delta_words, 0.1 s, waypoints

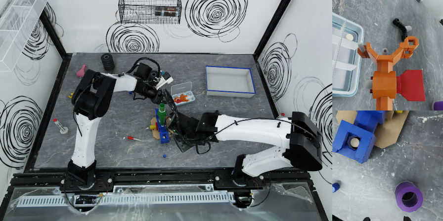R 89 764 336, -18 94 28, 83 0 56, 32. L 39 787 550, 87 47 -12, 22 -61 -76, 13. Camera 860, 2 85 53, 100 -3 0

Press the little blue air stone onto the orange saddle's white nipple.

R left 40 down 10 near 40 tipnear 12 cw 1 tipright 6 close 1 L right 1 near 1 tipright 1 close 13
